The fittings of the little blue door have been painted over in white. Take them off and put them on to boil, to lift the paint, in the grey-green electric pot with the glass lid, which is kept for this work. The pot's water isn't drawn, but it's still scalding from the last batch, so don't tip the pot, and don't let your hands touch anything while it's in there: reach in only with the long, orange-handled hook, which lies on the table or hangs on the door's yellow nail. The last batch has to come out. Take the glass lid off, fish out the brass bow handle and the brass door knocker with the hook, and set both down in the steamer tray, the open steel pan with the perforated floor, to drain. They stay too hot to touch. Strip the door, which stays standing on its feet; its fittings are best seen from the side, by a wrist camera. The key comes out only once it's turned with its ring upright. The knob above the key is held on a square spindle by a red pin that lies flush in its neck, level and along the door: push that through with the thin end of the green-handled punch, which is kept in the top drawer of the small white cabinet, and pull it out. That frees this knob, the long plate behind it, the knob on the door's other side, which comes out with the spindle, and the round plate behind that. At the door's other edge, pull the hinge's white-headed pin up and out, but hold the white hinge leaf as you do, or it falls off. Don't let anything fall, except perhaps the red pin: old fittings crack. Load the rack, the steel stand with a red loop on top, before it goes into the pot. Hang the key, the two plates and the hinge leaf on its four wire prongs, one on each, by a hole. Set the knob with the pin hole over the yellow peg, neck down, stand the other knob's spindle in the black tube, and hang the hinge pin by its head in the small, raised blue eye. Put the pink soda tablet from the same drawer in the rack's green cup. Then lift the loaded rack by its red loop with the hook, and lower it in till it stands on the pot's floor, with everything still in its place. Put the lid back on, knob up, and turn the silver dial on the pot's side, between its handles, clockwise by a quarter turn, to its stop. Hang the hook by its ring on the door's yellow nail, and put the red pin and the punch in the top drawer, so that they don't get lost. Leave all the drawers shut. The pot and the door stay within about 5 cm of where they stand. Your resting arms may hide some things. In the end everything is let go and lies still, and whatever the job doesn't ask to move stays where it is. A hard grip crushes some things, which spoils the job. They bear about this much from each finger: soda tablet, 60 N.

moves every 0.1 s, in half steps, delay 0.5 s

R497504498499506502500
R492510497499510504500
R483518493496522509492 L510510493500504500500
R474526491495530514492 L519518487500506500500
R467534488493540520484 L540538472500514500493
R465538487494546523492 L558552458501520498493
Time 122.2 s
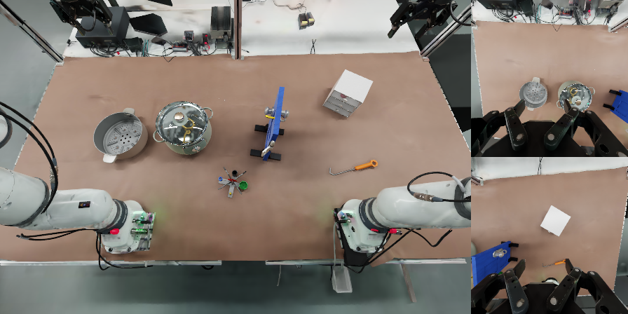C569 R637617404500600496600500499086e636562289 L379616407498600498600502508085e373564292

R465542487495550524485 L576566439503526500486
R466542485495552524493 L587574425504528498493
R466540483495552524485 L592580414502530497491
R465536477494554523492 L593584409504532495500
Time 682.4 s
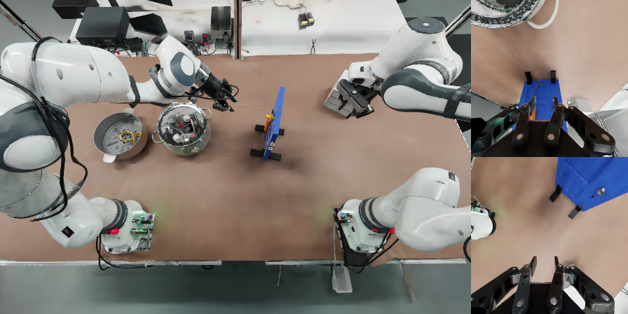C569 R607666364500600500448500585040e666565264 L493676381562578490521495598043e397570298

L372542585507516532507
L371542587507516532512
L369540585507518532507
L369540585507518532507
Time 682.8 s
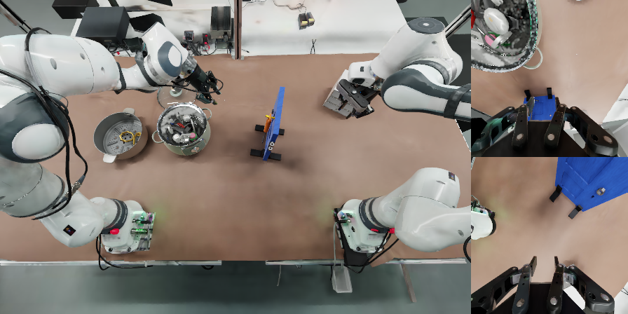C569 R607666364500600500448500585040e666565264 L474680393551586493526493596053e395571301

L369540585504520532500
L369538585504520532500
L368538587504520532500
L365538587504520532500
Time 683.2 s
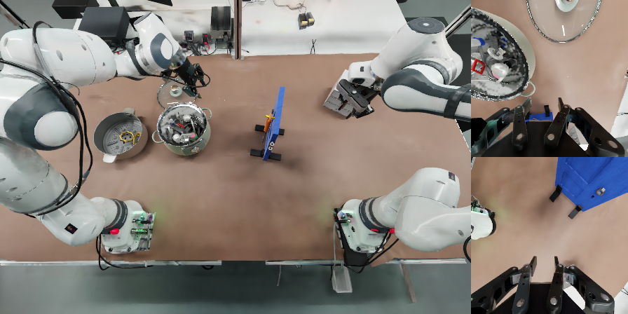C569 R607666364500600500448500585040e666565264 L456685406537593496530492595065e394574306

L365538587503518534500
L373536581501518533500
L382534575501516530500
L402528560500516524500
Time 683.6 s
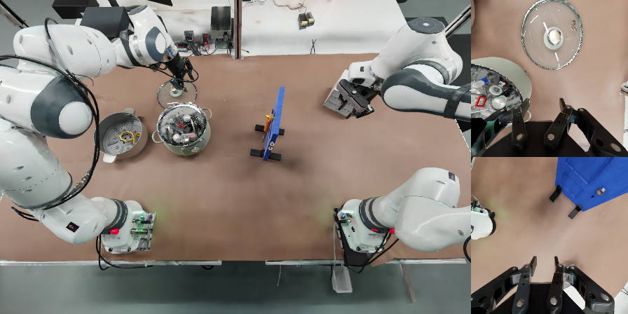C569 R607666364500600500448500585040e666565264 L438690419524597498536493593069e395579314

L418522545498514520500
L442514525497512515500
L457506511496510512500
L467502501496508509500
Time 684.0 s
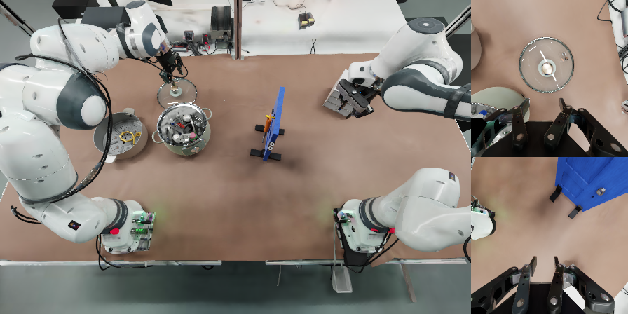C569 R607666364500600500448500585040e666565264 L420694432510599501542495591069e395586321

L471500496496508509500
L470500493494506508500
L470502493494506508500
L470502493494506508500
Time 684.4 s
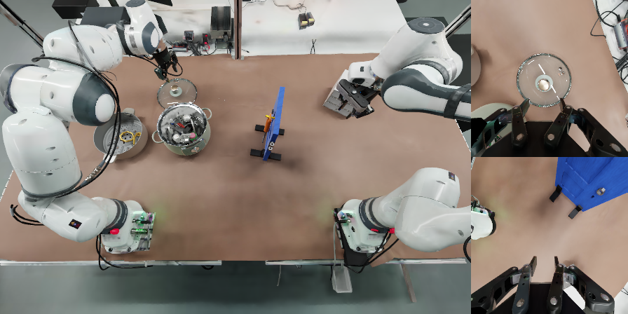C569 R607666364500600500448500585040e666565264 L412698440504600502545496589069e395591326

L470502493494506508500
L469502492494506508500
L467504494494506508500
L469504495496506509500
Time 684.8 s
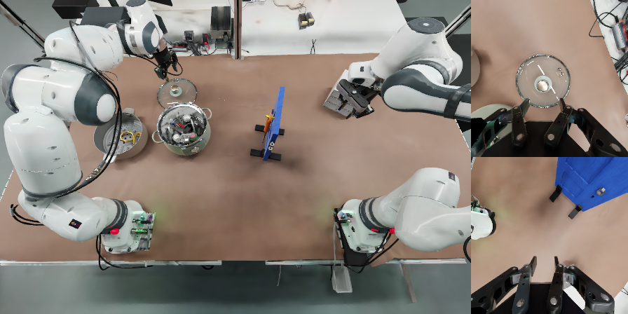C569 R607666364500600500448500585040e666565264 L412698440504600502545496589069e395592326

L469504495496506509500
L469504495496506509500
L469504495496506509500
L469504495494506508500
L476502495495504506500
L484500498
L490500497
L492502497
L492502497
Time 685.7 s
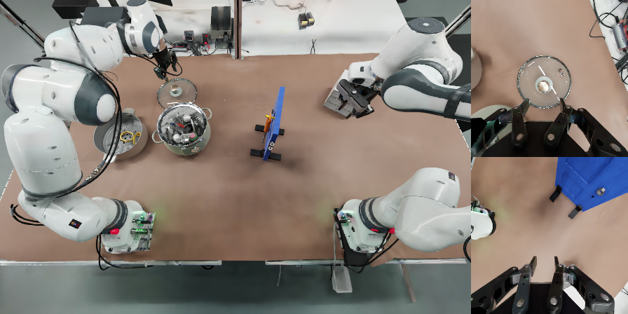C569 R607666364500600500448500585040e666565264 L411698440502600502546498589069e395592327

L492502497
L492500497
L492500497
L494500498
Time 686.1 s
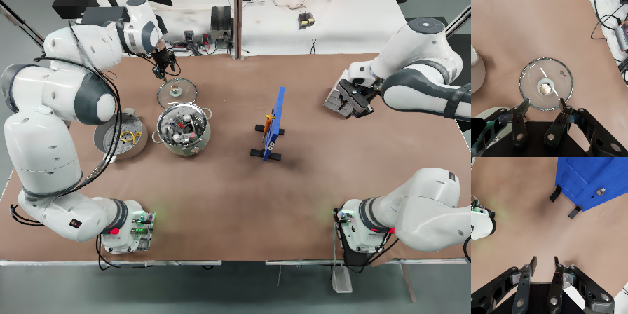C569 R607666364500600500448500585040e666565264 L409698440500600501547499588069e394592327

hold
hold
hold
hold
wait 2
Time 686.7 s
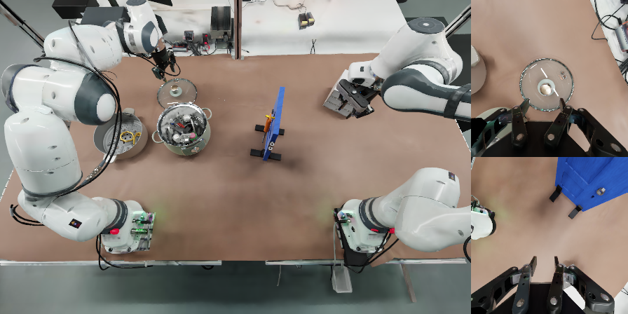C569 R607666364500600500448500585040e666565264 L408698440500600500547500588069e394592327

hold
hold
L502516501
L502530501
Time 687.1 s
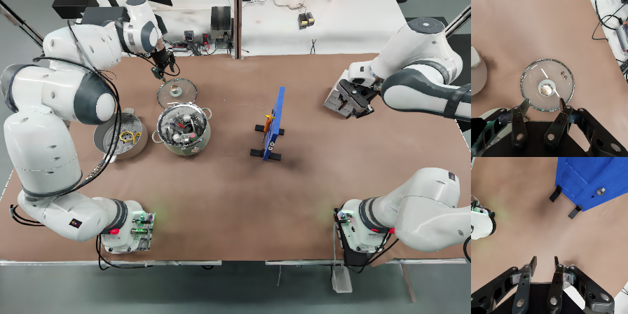C569 R607666364500600500448500585040e666565264 L408698440500600500548500588069e394592327

L500552503
L501566506
L500572507
L501570508
L501550508
L503540507
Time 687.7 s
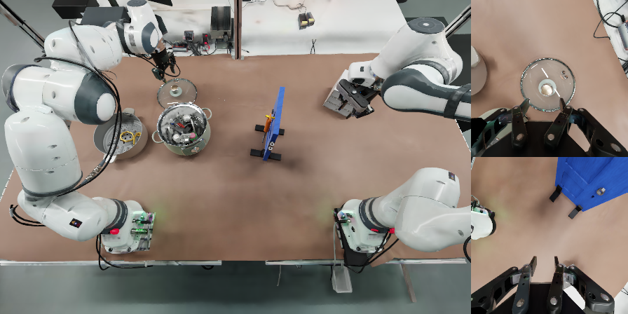C569 R607666364500600500448500585040e666565264 L408700439499600499548501588069e394593328

L503530507
L503526507
L503526507
L503524507
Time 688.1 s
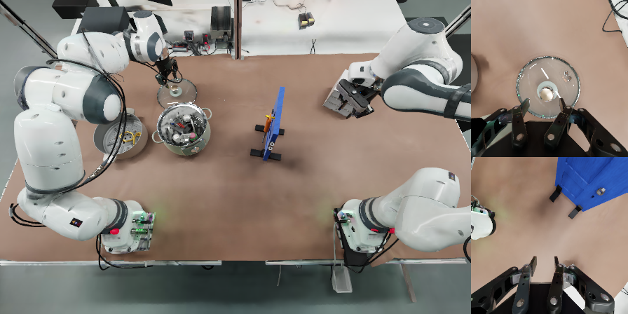C569 R607666364500600500448500585040e666565264 L408710439499600498548502588069e394597330

L503522507
L504518508
L504518508
L504518508
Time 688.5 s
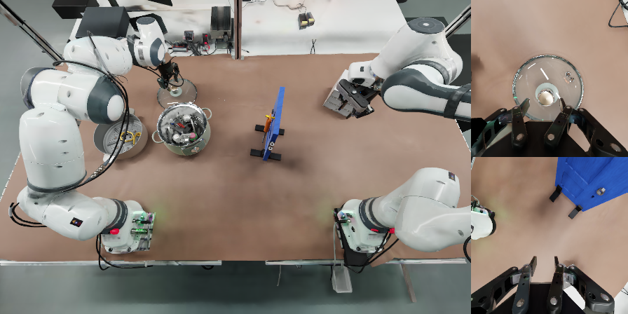C569 R607666364500600500448500585040e666565264 L408715439498600498548502588069e395599332

L504516508
L504510508
L504506508
L504502508
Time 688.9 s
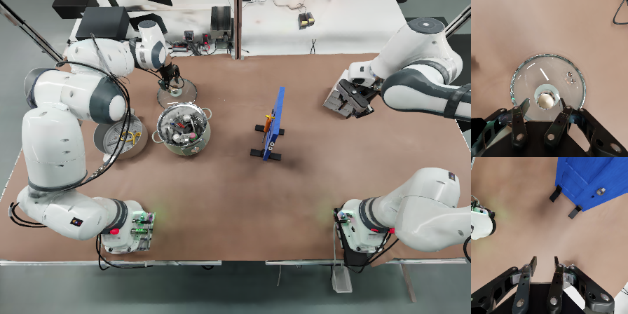C569 R607666364500600500448500585040e666565264 L408719439498600498548503588069e395601333

L504500508
L504500505
L504502501
L504502498
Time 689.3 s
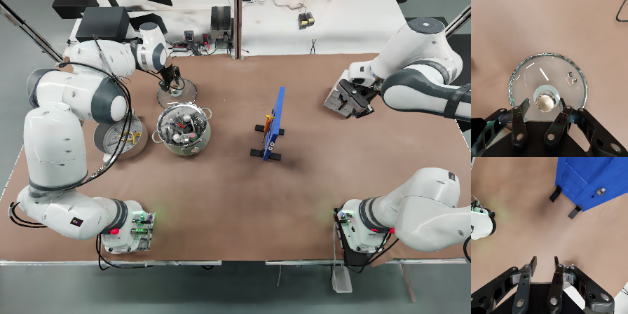C569 R607666364500600500448500585040e666565264 L408721439498600498548503588069e395602333

L504502498
L504502495
L504502495
L504502495
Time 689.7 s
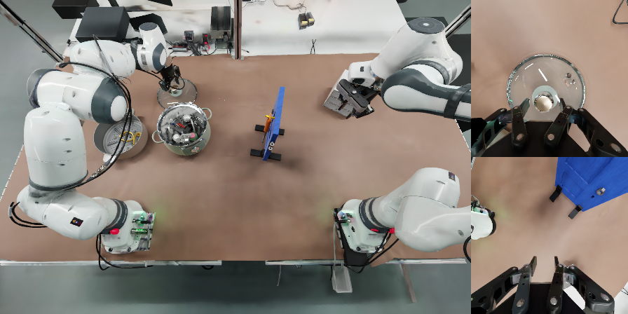C569 R607666364500600500448500585040e666565264 L408721440498600500548501588069e395602333

L504502495
L504502495
L504502495
L502500497
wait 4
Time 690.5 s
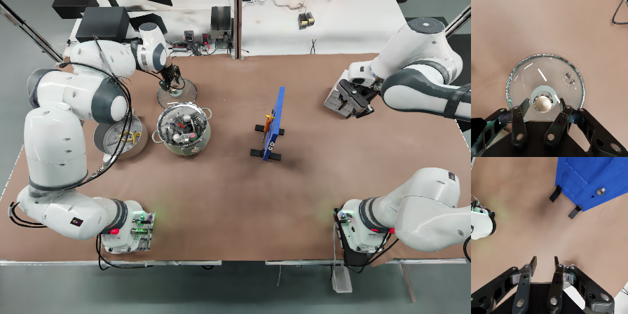C569 R607666364500600500448500585040e666565264 L408721440499600500548501588069e395602333

hold
hold
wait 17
L500502500500500500460
L500502500500500500460
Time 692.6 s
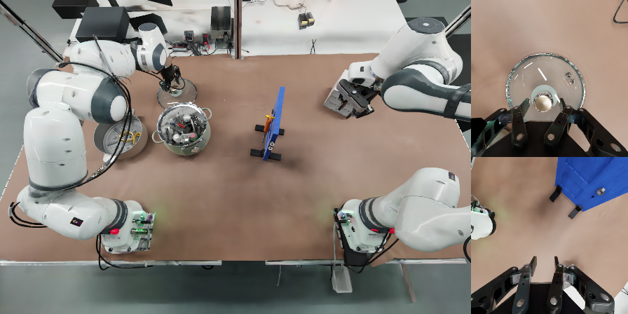C569 R607666364500600500448500585040e666565264 L408721440500600500548500588069e395602333

L500500500500500500460
L500500500500500500460
L502500501500500500460
L502500501500500500460
L502500501500500500460
hold
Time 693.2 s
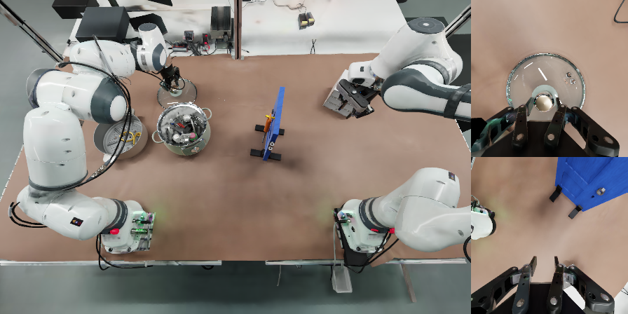C569 R607666364500600500448500585040e666565264 L408721440500600500548500588049e395602333

hold
hold
hold
hold
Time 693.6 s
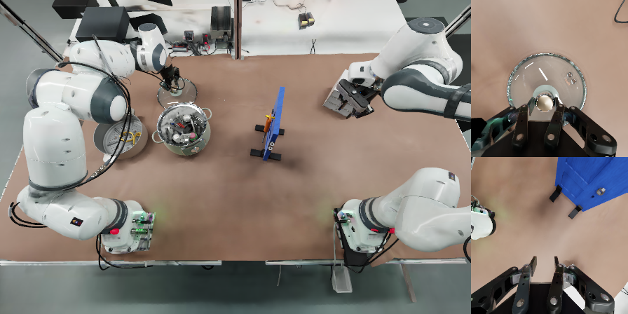C569 R607666364500600500448500585040e666565264 L408721440500600500548500588047e395601333

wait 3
L502484501
L502468501
L502438501
L502406501
L500372500
L498352499
L493342500
L487344501
L485352497501500508490
L485360494501500508490
L492382477500498510490
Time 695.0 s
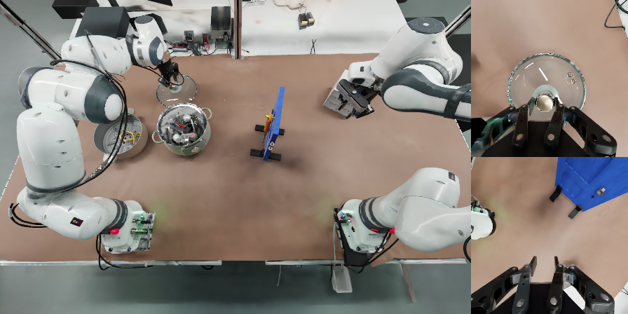C569 R607666364500600500448500585040e666565264 L409711440502600500548499588047e394597331

L498400459500498510490
L507430436500496510490
L514454416500496510490
L511470414500496510490
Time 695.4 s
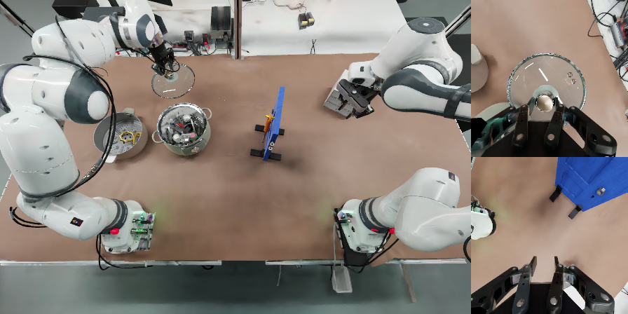C569 R607666364500600500448500585040e666565264 L410690439504600500549498587047e391589325

L511478409503496510490
L510482411506496509490
L511482409506496509490
L514480406504496508490
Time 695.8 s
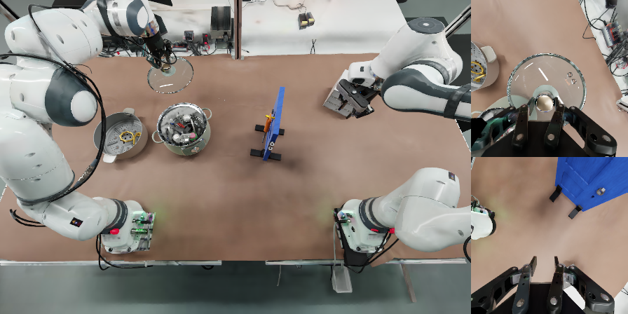C569 R607666364500600500448500585040e666565264 L413677434504600499550499587047e390583319

L516478406505496506490
L516478410507496507490
L516478410507496507490
L516478410507496507490
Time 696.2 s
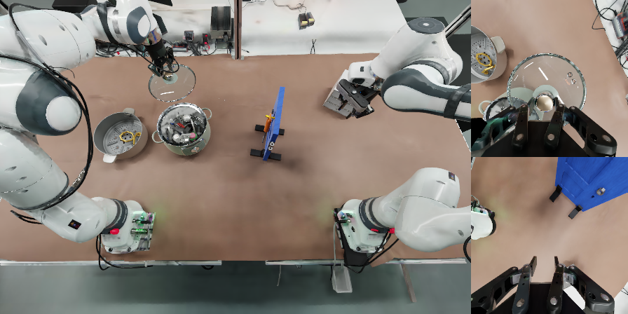C569 R607666364500600500448500585040e666565264 L417677421503600497549501587047e389575311

L516476413508498506490
L516476413510498507490
L516476413510498507490
L515474417510496507490
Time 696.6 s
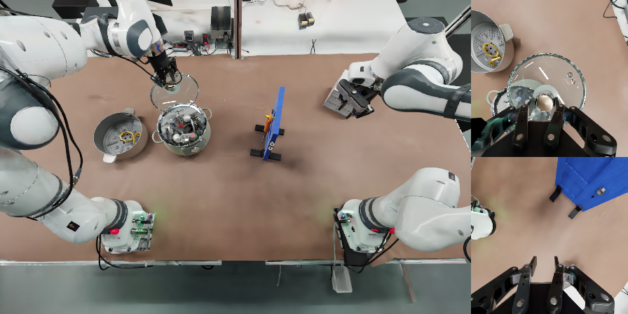C569 R607666364500600500448500585040e666565264 L421677407503600496549502587047e387569301

L507474446508496506490
L504474456509496504490
L503474465511496505490
L503476468511496505490
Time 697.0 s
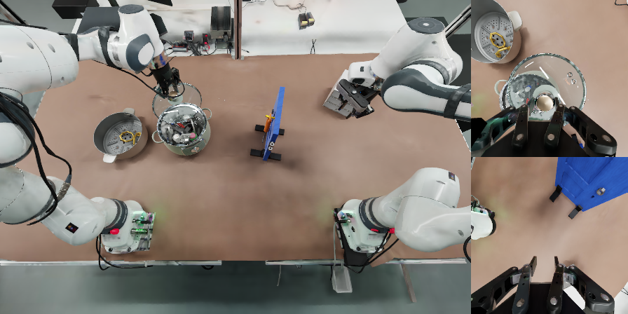C569 R607666364500600500448500585040e666565264 L426678392502600496549502587047e384565292

L505474469510498507490
L505474476511498505490
L501472488511498505490
L498472496511496505490
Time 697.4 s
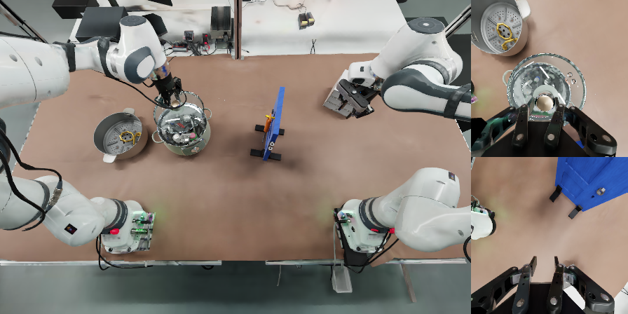C569 R607666364500600500448500585040e666565264 L429678381502600496549503587047e381562285

L497472498511496505490
L498474499511496505490
L500474497509496504490
L502474497509496504490
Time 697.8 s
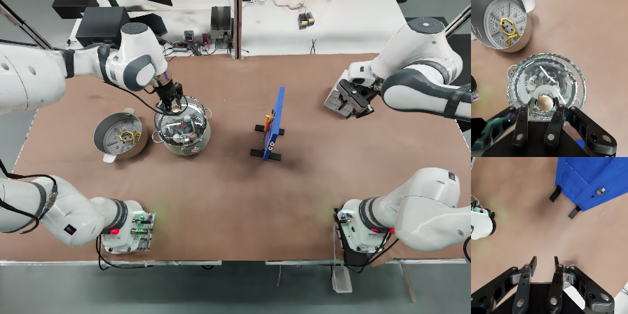C569 R607666364500600500448500585040e666565264 L431678374502600496549503587047e379561281

L500472500509498504490
L499472504511498505490
L499472509511496505490
L498472513511496505490
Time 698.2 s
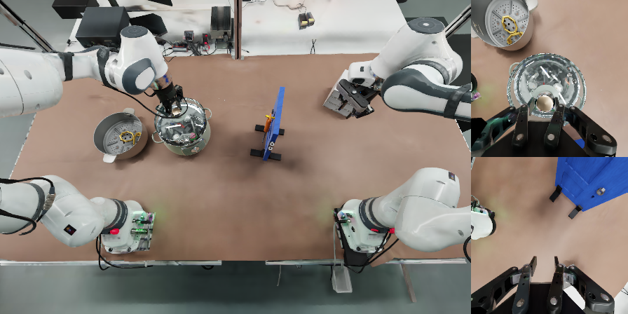C569 R607666364500600500448500585040e666565264 L432678371502600496549503587047e378561279

L497472515511496505490
L495472516509496504490
L495472516509498504490
L495472516509498504490
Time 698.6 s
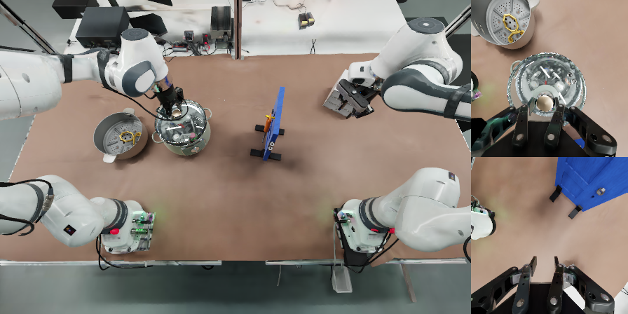C569 R607666364500600500448500585040e666565264 L432678369502600496549503587047e377560278

L495472516509498504490
L495472516509498504490
L495472516509498504490
L497474515509496504490
L500480510505498504490
L501490506
L502498504
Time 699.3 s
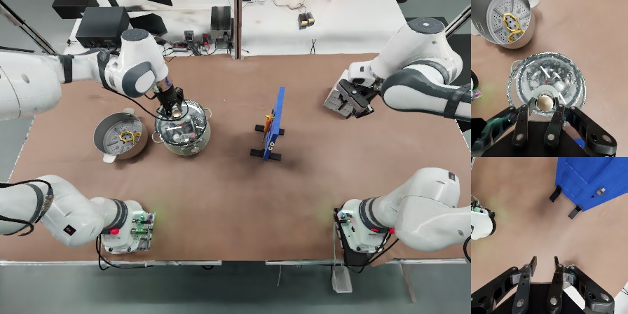C569 R607666364500600500448500585040e666565264 L432678369502600496549503587047e377560277

hold
hold
L499510504
L499520504
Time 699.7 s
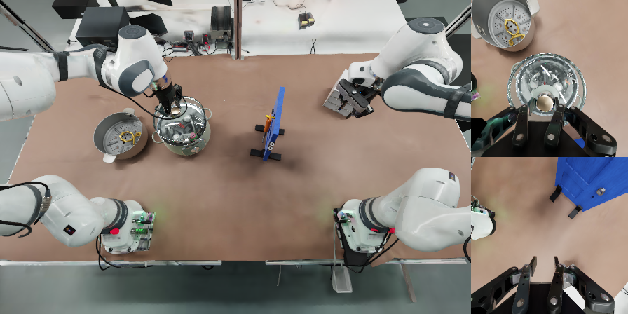C569 R607666364500600500448500585040e666565264 L432675371501600500548500588047e376560276

L499530504
L499538504
L500542507
L501542508
L500538510
L500536510
L501532508
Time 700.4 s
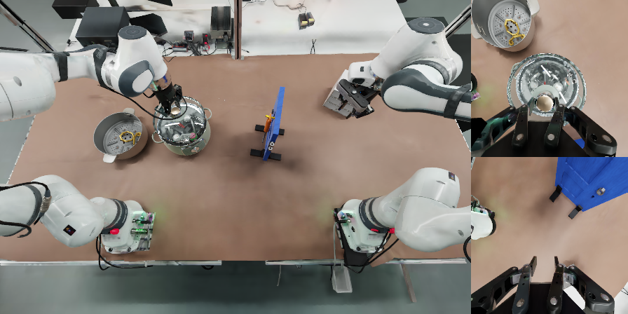C569 R607666364500600500448500585040e666565264 L432676370501600500548500587047e376560276

L501532508
L501526508
L500526507
L500526507
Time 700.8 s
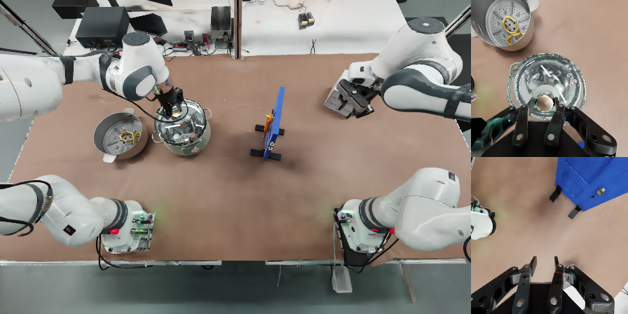C569 R607666364500600500448500585040e666565264 L431680370500600500548500587047e377560278

L500528507
L501530506
L501526506
L501522506
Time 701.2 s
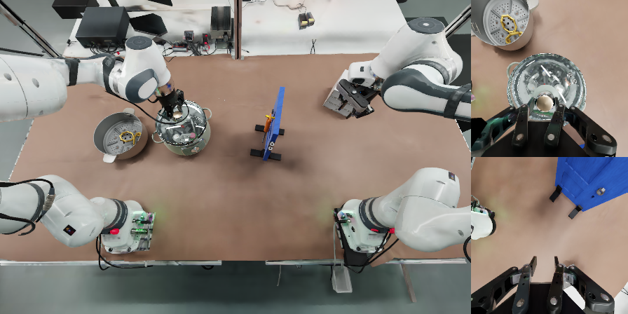C569 R607666364500600500448500585040e666565264 L432683370500600500549500587047e378561279

L501516506
L501514506
L501512506
L501510506
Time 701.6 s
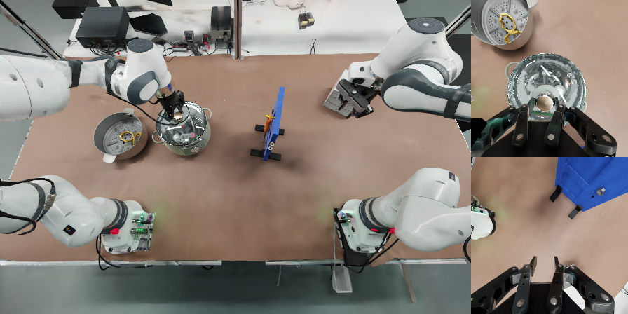C569 R607666364500600500448500585040e666565264 L431685370500600500549500587047e379561280

L501508506
L501508506
L501508506
L501506506
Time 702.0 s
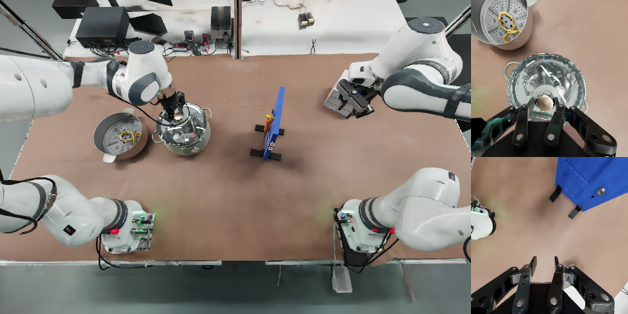C569 R607666364500600500448500585040e666565264 L431686370500600500549500587047e379561280

L499504504
L500502503
L500502503
L500502503
L500502503
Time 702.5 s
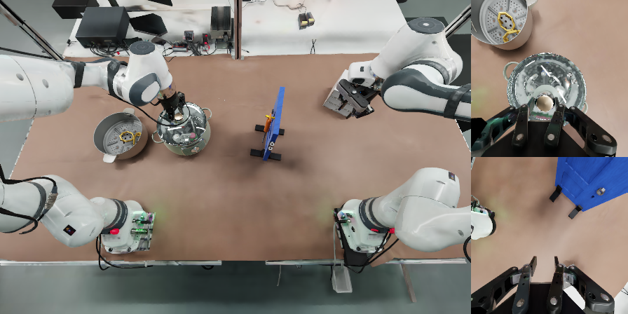C569 R607666364500600500448500585040e666565264 L432687371500600500549500587047e379561281

L500502503
L500502503
L500502503
L500502503
hold
L504498501
L504494501
L504494501
L504496498
L504496498
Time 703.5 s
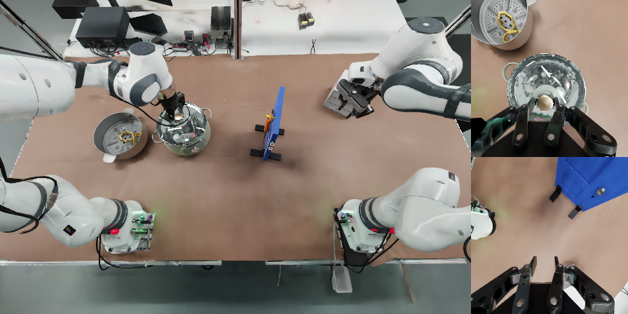C569 R607666364500600500448500585040e666565264 L431688371499600500548501588047e380561281

L504496498
L504496498
L504496498
L504496498
L503496500
L501496498
L501496498
L501496498
L501496498
L501496498
L501496498
L501496498
L501500498
L502502497
L502502497501500498514
L502502497501500498513
L502502497501500498513
L501504496500500500508
L497510490
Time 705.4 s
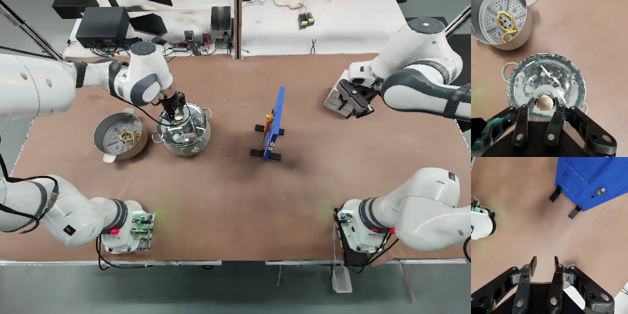C569 R607666364500600500448500585040e666565264 L431688371499600500548501588047e380561282

L494512488
L494512488
L494512488
L494512488
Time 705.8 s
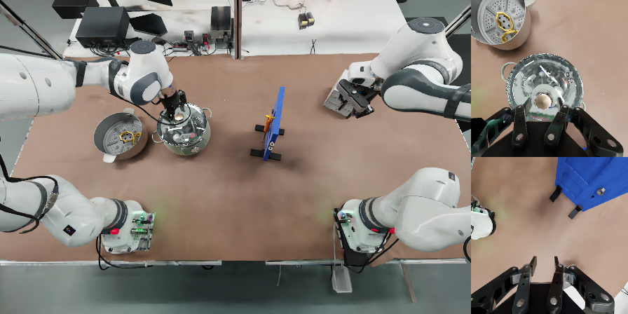C569 R607666364500600500448500585040e666565264 L432686372500600501548499588060e380561282

L494512488
L494512488
L494498488
L495480489
L497444493
L498412496
L501400496503502500500
L502400494506504502500
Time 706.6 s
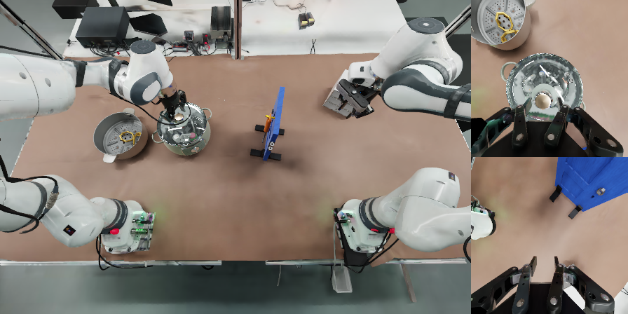C569 R607666364500600500448500585040e666565264 L432687372500600500548500588060e380561281

L502430487509510504500
L503458482511516508500
L501484481513520512494
L499498477514522515494
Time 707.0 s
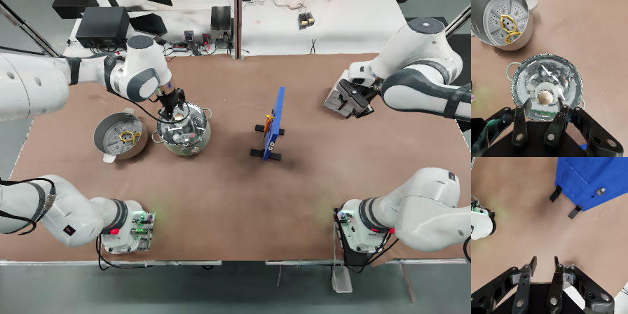C569 R607666364500600500448500585040e666565264 L432681371500600499549501587060e378561279

L502502470518528520494
L505500466521532522500
L509496460524538525500
L513494455526540526500
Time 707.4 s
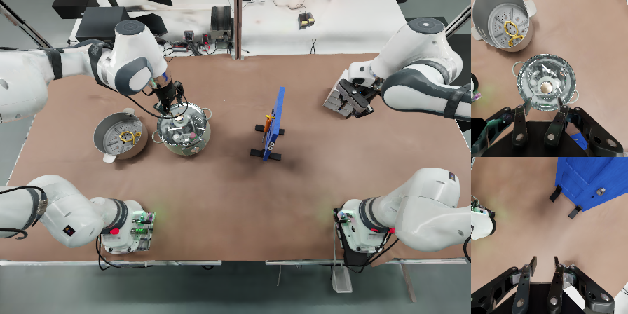C569 R607666364500600500448500585040e666565264 L434670369501600502552497585059e374560273

L514494453527540527500
L516494455527542527500
L514494456527542527500
L513494458527542527500
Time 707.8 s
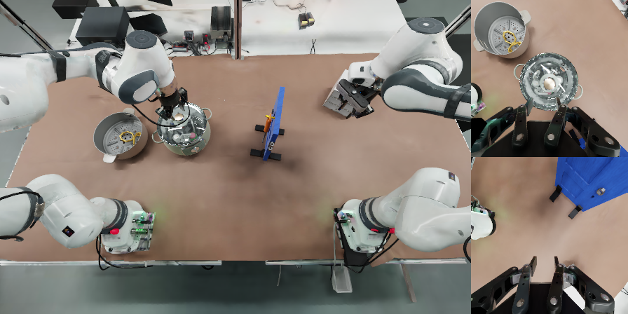C569 R607666364500600500448500585040e666565264 L436670363493599508565498576053e373559270

L511494461527540527500
L510494463526538526500
L507496466523536529500
L506498467523536529500
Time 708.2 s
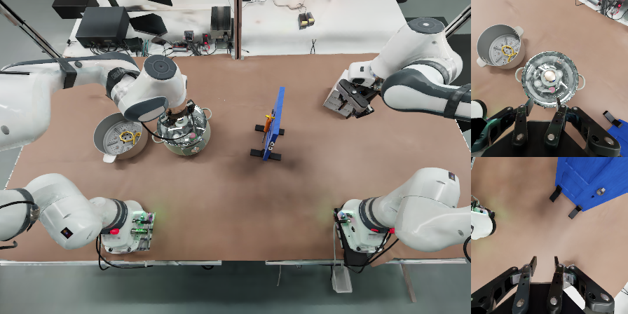C569 R607666364500600500448500585040e666565264 L440670355483596521580501560053e372559265

L507502473524534532500
L509506474523534534500
L510512480521534535500
L513518482520534537500
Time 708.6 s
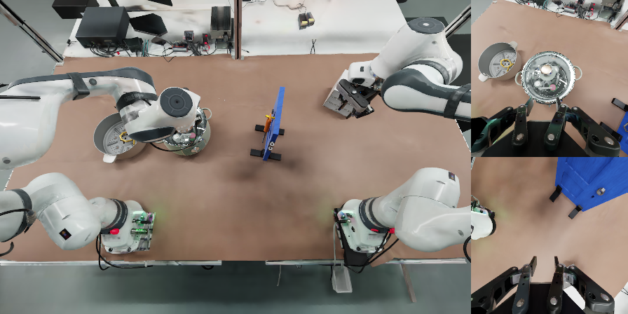C569 R607666364500600500448500585040e666565264 L444671348477591534590507542053e371559261

L517528487518534540500
L518534488517532542500
L521542491517532542500
L525544493516532543500
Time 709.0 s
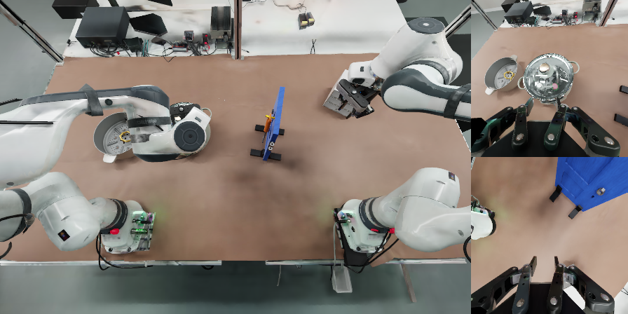C569 R607666364500600500448500585040e666565264 L446672341471584547595519526053e372559260

L528548496516530543500
L530550499514530545500
L532554501514528545500
L532558503513528547500
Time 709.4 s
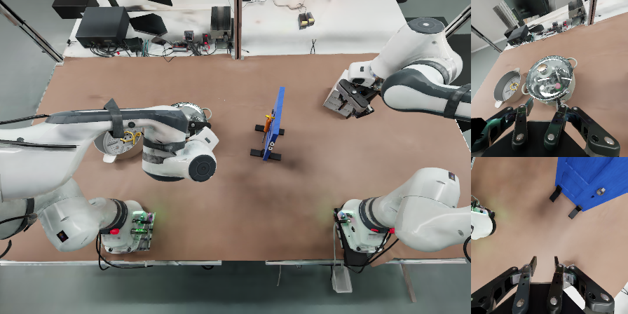C569 R607666364500600500448500585040e666565264 L446675337464573558593536512053e377560262

L532562503513526547500
L531566505513526547500
L531570505513524547500
L532572503512526548500
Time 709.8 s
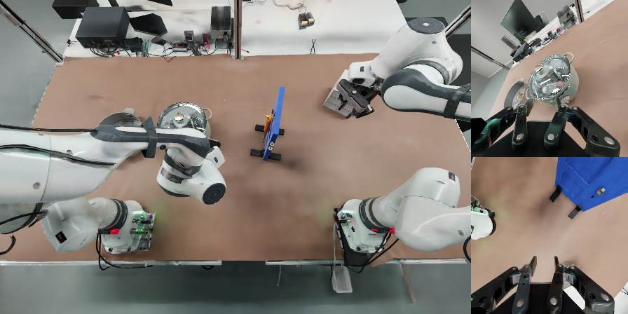C569 R607666364500600500448500585040e666565264 L446682334458561568583556501053e387561268

L532572503512526548500
L532572503512526548500
L531572505511526550500
L531572505508526550500
